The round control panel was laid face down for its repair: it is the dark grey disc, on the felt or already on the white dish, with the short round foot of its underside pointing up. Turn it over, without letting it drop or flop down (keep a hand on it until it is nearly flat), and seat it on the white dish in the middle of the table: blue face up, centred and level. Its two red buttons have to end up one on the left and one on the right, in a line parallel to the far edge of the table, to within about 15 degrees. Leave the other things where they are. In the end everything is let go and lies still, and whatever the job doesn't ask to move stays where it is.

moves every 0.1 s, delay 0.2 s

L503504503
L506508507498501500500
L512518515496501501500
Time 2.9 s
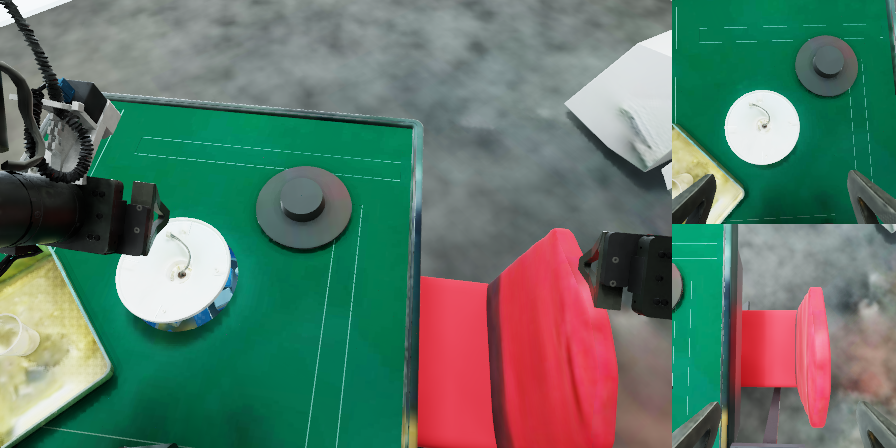C562 R576595290506587549599499489094 L440595305507587550599500486094

L518526522495502501500
L516524521496500501500
L515523523497499501500
L516522525497498501500
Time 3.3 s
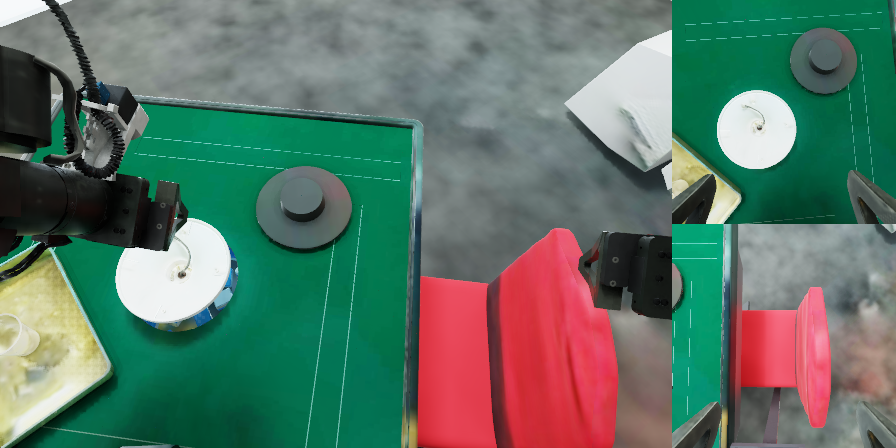C562 R576595290506587549599499489094 L445602310509590543598500481094

L520527527496499501500
L515522521497499501500
L514522521497498501500
L516522522497499501500
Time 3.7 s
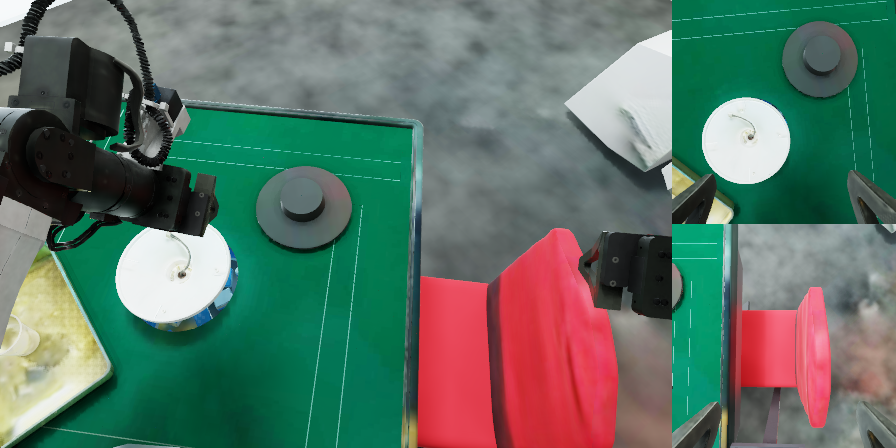C562 R576595290506587549599499489094 L450610317508592538598500479094

L520528526495500501500
L516522521496499501500
L516519521497499501500
L517516523499499501500
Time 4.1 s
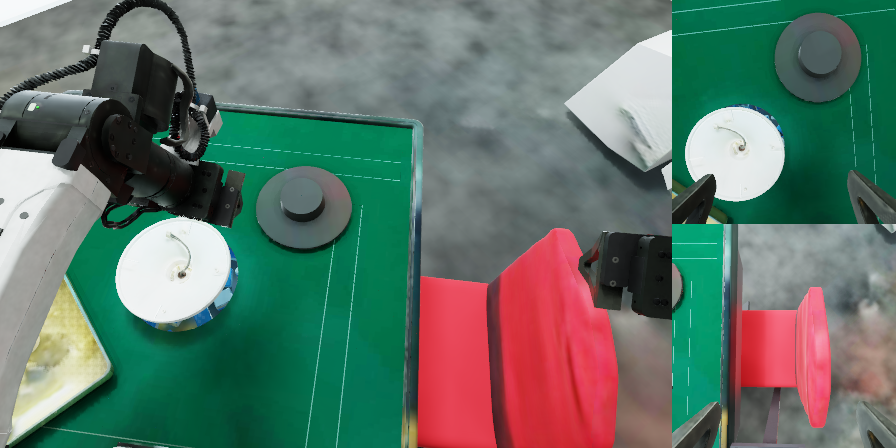C562 R576595290506587549599499489094 L455619324507595532597500477094

L521520528498500501500
L517515523
L517516523498499501500
L518516523498499501500
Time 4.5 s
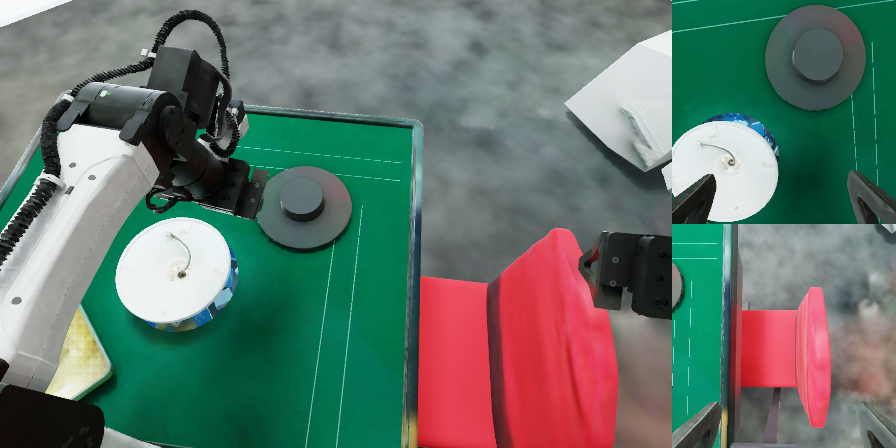C562 R576595290506587549599499489094 L460627330507596527597500475094

L522521528497500501500
L517518520497500501500
L517519520497500501500
L518518521497499501500
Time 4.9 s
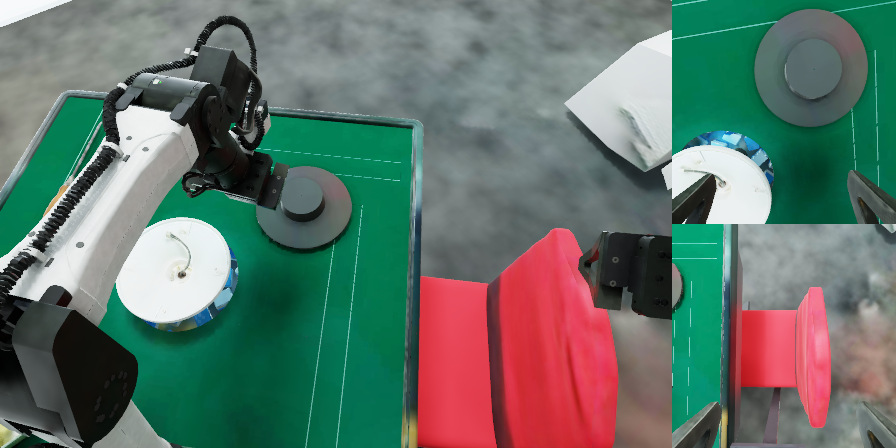C562 R576595290506587549599499489094 L465635337506597522596500473094

L522522526496500502500
L517520517495500502500
L515522513494500502500
L513520512495499502500
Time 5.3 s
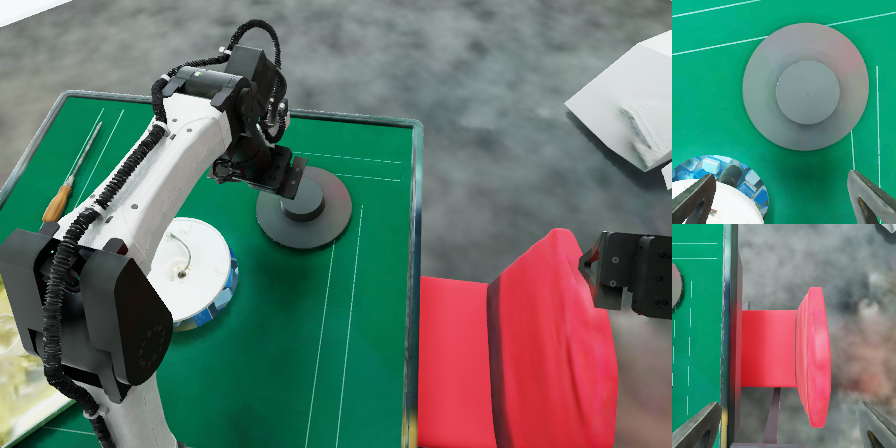C562 R576595290506587549599499489094 L471642346506598520596500471094

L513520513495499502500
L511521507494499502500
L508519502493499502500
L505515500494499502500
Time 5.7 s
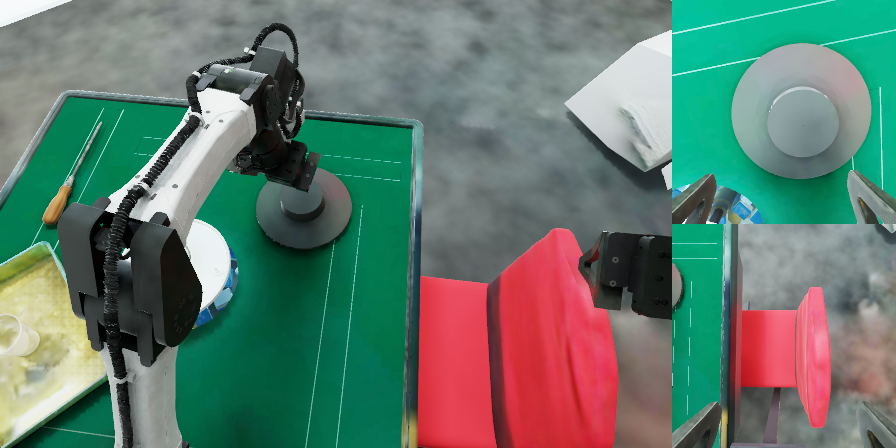C562 R576595290506587549599499489094 L475648352506598519596500470094

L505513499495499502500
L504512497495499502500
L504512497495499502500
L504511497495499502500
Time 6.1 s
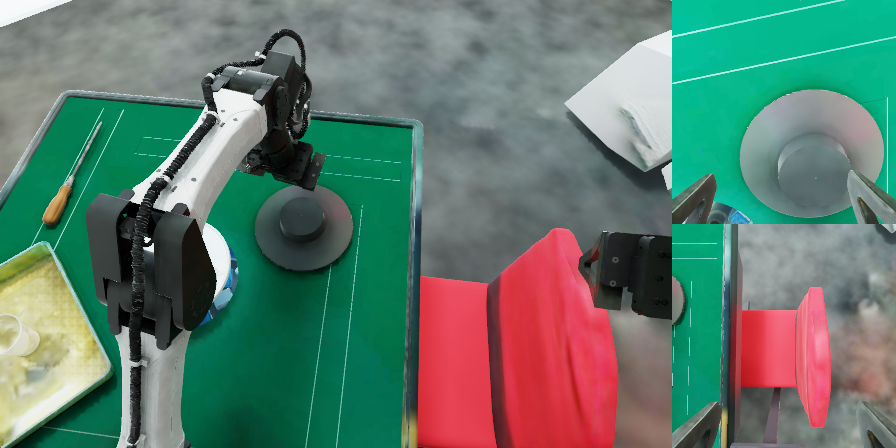C562 R576595290506587549599499489094 L476652355506598517595500470094

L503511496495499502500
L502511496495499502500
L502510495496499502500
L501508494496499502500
